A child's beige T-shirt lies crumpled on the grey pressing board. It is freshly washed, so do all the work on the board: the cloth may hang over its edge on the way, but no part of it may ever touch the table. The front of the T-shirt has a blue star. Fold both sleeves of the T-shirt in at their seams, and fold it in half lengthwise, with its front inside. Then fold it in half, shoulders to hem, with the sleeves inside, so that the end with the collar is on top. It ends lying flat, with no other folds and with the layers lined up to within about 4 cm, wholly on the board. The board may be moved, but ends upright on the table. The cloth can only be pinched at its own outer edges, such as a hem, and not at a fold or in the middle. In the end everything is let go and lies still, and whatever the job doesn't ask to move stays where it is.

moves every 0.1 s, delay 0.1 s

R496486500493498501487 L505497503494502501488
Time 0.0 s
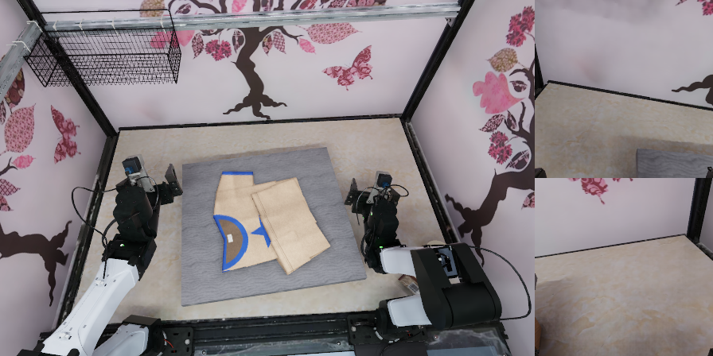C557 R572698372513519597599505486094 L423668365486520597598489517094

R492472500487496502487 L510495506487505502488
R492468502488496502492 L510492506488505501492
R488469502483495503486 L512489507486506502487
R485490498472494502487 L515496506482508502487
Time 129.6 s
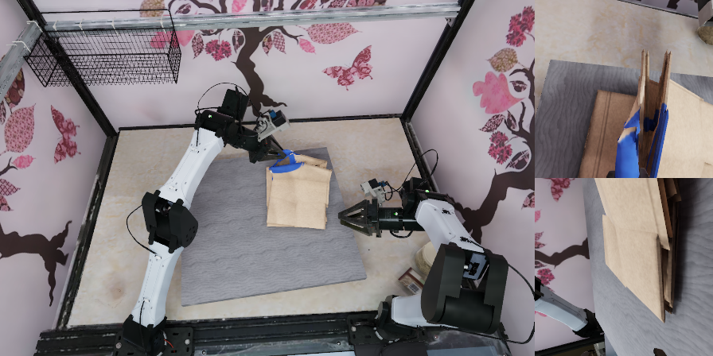C557 R546691340409537519537593499035 L509683386583556500513481403012

L495541510488500500490
L496536507489500500490
L495535506491500500514
L495532506494500500510
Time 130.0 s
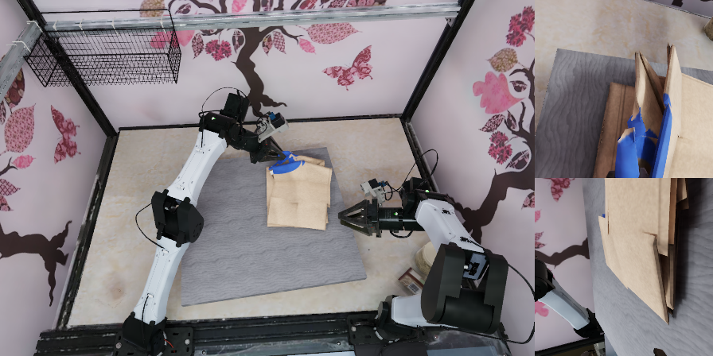C557 R546691340409537519537593499035 L510687389584554498512478403013

L495528512501500501524
L496520516507500500514
L496510516510500499510
L495502513514499500505
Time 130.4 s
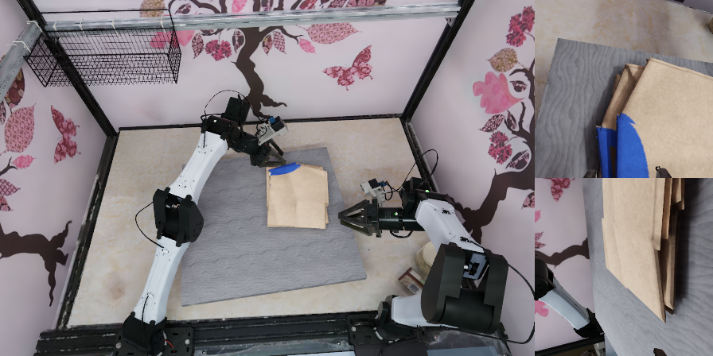C557 R546691340409537519537593499035 L510693391584554498511479403036

L494486511520499500505
L495477511520499499500
L497475512518499499500
L498488510511499500500
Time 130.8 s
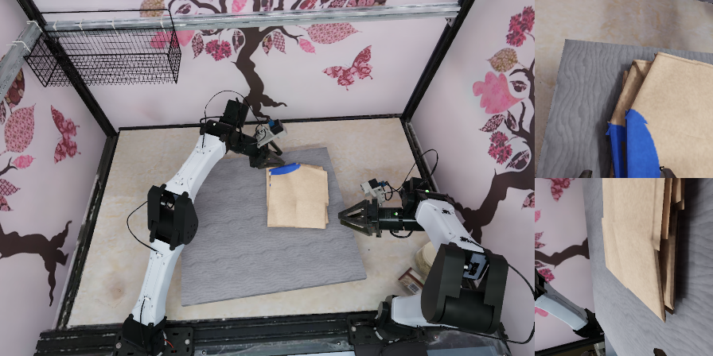C557 R546691340409537519537593499035 L509688392585553505511492401040

L496505507505498502500
L496511505502498503500
L496511504501498502500
L497504503
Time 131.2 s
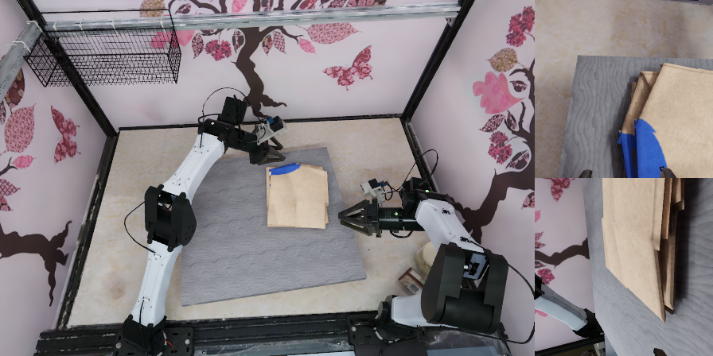C557 R546691340409537519537593499035 L509690393584554507512495401040

L497499502
L498495502
L498495501
L498497501
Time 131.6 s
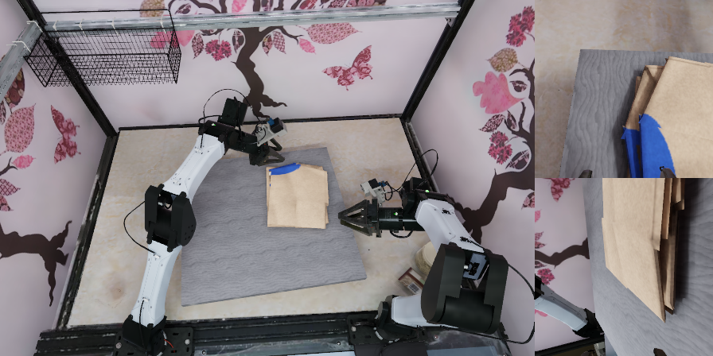C557 R546691340409537519537593499035 L509690394584554509512497401040

hold
L498501500
L499502500
L500502499
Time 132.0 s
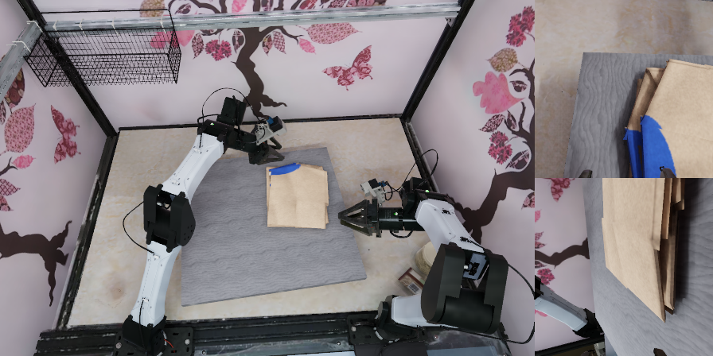C557 R546691340409537519537593499035 L508689394584554509513497401040

L500502499
L500502499
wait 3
L492482499501501499500
L484465498502501499500
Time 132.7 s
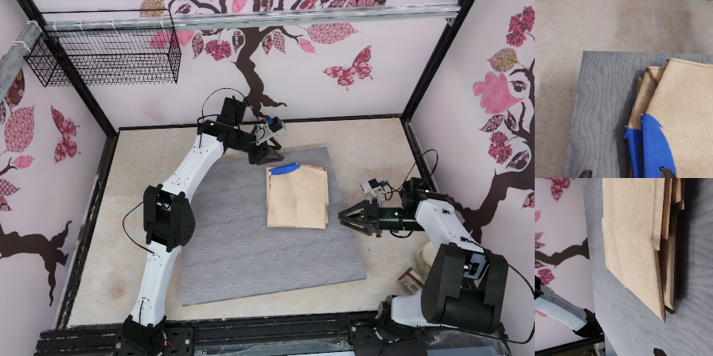C557 R546691340409537519537593499035 L508690394584554509513497401040

L476447497503501498500
L473440496504501497500
L482466493
L493502491493503500500
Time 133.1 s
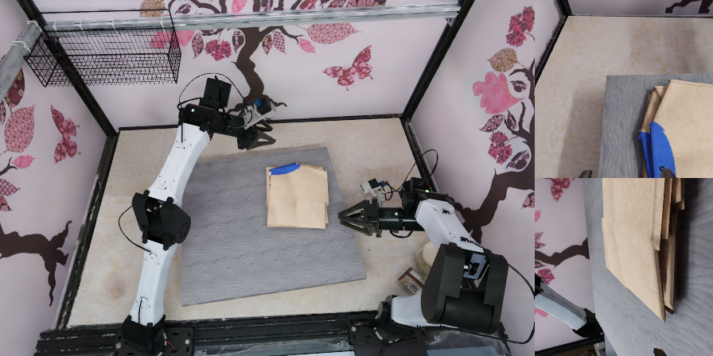C557 R546691340409537519537593499035 L499662395586547519515513402040

L502534493486503503500
L505543497485502503500
L505533499489502502500
L505521498494502501500
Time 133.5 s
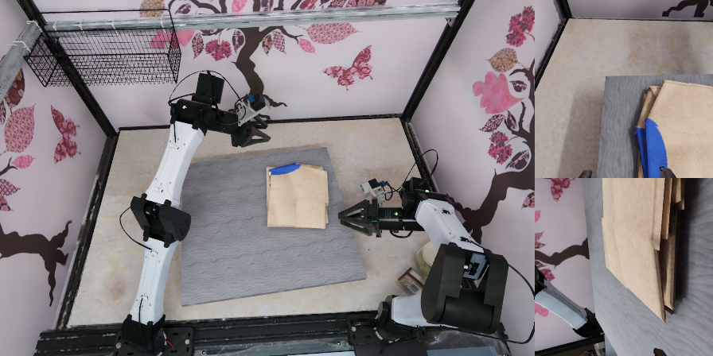C557 R546691340409537519537593499035 L498668394585551514514504401040

L504513499496502500500
L503507499
L503502499
L502500499
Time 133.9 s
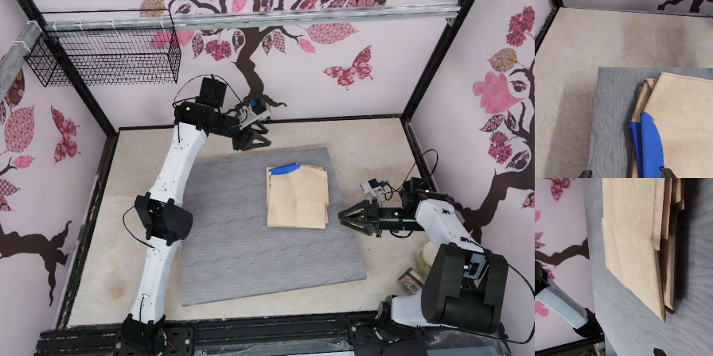C557 R546691340409537519537593499035 L499672394585551512513500401040

hold
hold
hold
hold
